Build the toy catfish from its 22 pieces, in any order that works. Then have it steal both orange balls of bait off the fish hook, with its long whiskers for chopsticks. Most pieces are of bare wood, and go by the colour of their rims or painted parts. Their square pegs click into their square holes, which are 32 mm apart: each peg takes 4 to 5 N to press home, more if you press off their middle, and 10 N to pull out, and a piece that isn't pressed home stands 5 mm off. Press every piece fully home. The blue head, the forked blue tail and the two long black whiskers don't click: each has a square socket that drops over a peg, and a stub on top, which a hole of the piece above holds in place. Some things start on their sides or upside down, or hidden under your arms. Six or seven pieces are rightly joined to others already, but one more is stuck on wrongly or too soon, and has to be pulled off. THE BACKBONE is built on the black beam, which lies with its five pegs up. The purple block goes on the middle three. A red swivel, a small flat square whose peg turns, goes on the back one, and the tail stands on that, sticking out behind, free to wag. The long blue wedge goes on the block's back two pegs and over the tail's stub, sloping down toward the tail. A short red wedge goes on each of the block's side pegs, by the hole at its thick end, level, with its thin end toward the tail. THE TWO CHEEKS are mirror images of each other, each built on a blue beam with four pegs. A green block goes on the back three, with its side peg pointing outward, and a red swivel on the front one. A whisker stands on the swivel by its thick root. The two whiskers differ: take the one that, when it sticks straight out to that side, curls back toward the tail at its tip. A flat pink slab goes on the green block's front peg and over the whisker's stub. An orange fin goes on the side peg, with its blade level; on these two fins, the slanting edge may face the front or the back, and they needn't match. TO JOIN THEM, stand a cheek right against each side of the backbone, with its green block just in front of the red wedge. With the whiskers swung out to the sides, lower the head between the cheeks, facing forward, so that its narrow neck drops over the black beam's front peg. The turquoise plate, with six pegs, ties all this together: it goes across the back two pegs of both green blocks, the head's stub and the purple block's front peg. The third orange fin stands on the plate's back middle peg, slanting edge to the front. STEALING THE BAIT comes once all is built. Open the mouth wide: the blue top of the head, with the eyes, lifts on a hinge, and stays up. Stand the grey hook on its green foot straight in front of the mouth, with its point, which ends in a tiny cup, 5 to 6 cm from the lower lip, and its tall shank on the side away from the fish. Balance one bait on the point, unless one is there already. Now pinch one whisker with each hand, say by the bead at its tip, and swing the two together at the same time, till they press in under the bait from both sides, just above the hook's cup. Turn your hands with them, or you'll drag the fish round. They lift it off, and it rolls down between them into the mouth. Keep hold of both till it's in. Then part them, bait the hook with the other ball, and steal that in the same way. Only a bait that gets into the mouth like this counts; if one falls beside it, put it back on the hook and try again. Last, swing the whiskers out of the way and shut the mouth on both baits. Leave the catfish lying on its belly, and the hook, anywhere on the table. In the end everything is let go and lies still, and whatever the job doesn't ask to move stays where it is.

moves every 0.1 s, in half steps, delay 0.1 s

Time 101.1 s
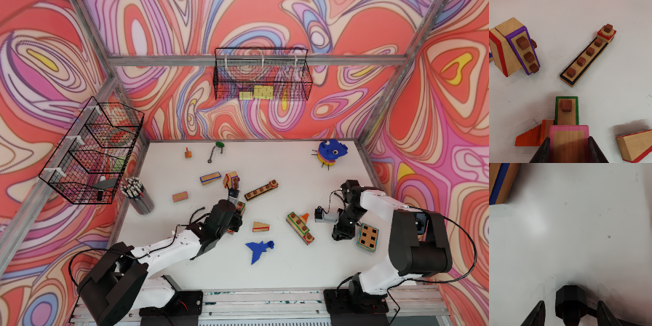C551 R588719337489599488534515593044 L491699354533559573592498460030

R495496493
R495496493
R495496493
R495498493
R495498493
R496498496
R498498496
R498496498
R498498498
R498498498
R498496498
R498498498
R498498498
R498498498
R498498498
R498498498
R498496498
R498494498498498502500
R498494498
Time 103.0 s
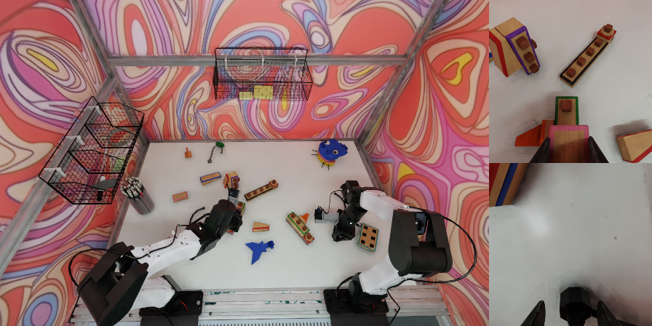C551 R588719336488598486534517592044 L491699354533559573592498460030

R498494500
R500496504
R501496506
R501496506
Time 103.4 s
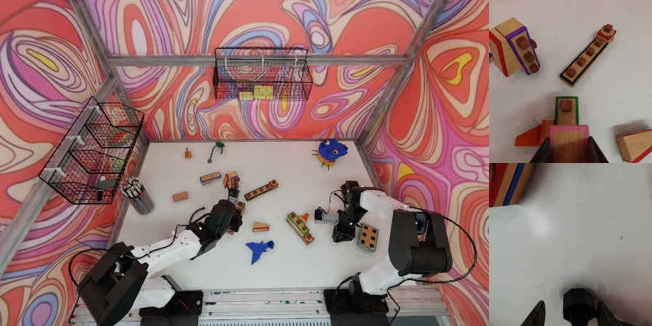C551 R588719335488598485534518592044 L491699354533559573592498460030

R501496506
R501496506
R501496506
R501496506
R501496506
R501496508
R501496508
R501496506
R500498504
hold
R500498504
R500498504
R500498504
R500498504
R500500504
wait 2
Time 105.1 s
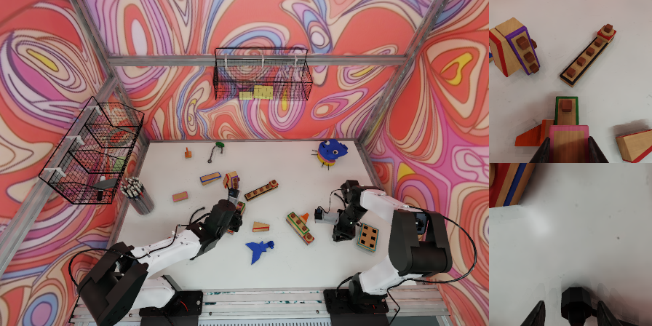C551 R588718336488598485533518593044 L491699354533559573592498460030

R500500500
R502500500
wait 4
R502500500502502500460
R500500498502500500460
R500500498502500500476
R500500498500500500477
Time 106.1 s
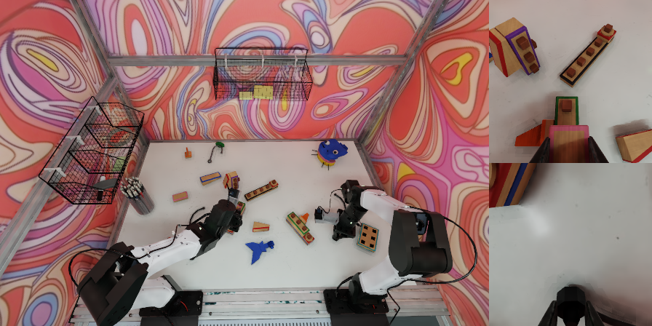C551 R588718336488598486533517593024 L491699354533559573592498460030

R502502498500502500477
hold
R500472504504500500490
R499442510508500499490
R469416508507518491490
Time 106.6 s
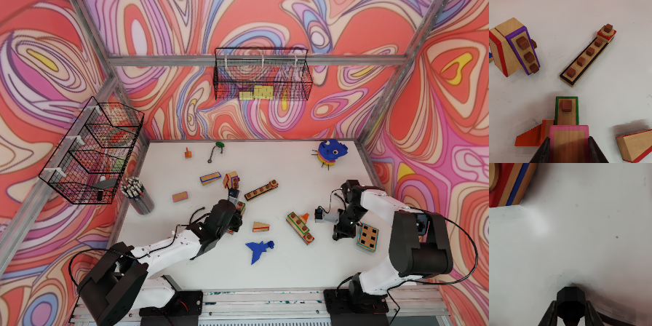C551 R588715337488598487533516593024 L491699354533559573592498460030

R439408499504536485490
R399418480500562480490
R384430469499588474490
R390450471501602476490
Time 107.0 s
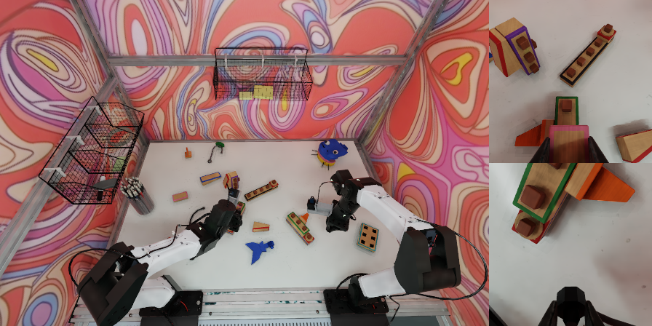C551 R572701337492600494546509588024 L491699354533559573592498460030

R403464481507610477490
R450508490506588479490
R486546498502564484490
R511552507500542486490
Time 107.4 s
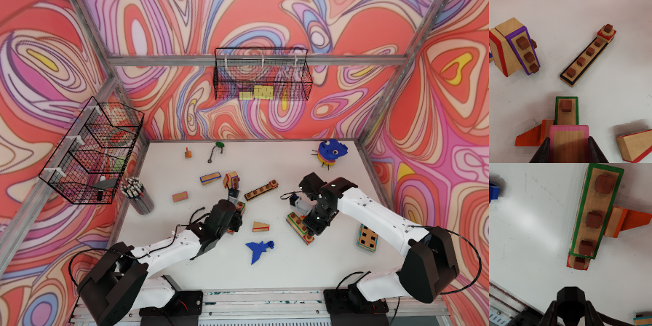C551 R558698332497600496575504566024 L491699354533559573592498460030

R513540511501526490490
R506520517507514493490
R504512520507510495490
R506512515505508495490
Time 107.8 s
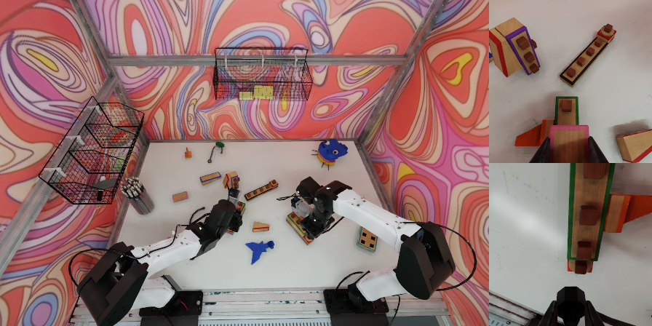C551 R559701332499600495580503560024 L491699354533559573592498460030

R506512513505506495490
R506512513505506495490
R508512513505506495490
R508512513505506495490
R508512513505506493490
R508512513505506493490
R508512513505506493490
R507512511504506496490
R507512511504506496490
R507512509504504496490
